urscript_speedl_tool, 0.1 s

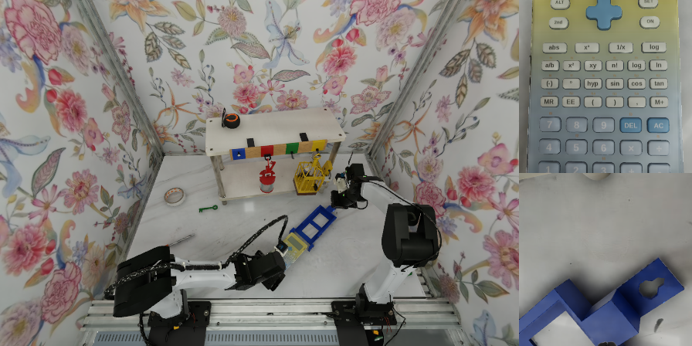R 308 819 498, -21 94 26, 98 21 1, 0. L 38 840 250, 40 84 37, 69 -1 -72, 80. Camera 878, -1 77 64, 100 1 0

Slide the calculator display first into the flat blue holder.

speedl(in_tool([-0.019, 0.014, 0.030, 0.00, 0.00, 0.00]), a=5) # right
rq_move(255) # right
speedl(in_tool([0.004, -0.002, -0.001, 0.01, 0.02, 0.00]), a=5) # left
rq_move(146) # left
